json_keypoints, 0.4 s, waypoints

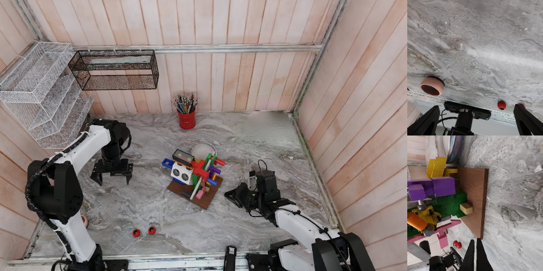R 235 -154 64, 43 70 -57, -27 -50 -82, 1. L 277 276 111, -27 13 -95, 11 -98 -17, 89. Camera -115 -55 858, 63 -1 -77, -3 -100 -1
{"right": {"points": [183.4, -238.1, 132.2, 238.0, -148.8, 72.5, 232.3, -159.5, 55.1]}, "left": {"points": [309.6, 260.3, 225.0, 283.0, 223.1, 101.4, 271.5, 329.7, 119.7]}}

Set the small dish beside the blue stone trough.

{"right": {"points": [180.4, -238.4, 129.6, 232.5, -149.1, 67.9, 226.3, -160.2, 50.3]}, "left": {"points": [261.6, 335.2, 202.6, 193.9, 317.3, 90.9, 239.3, 416.0, 100.9]}}
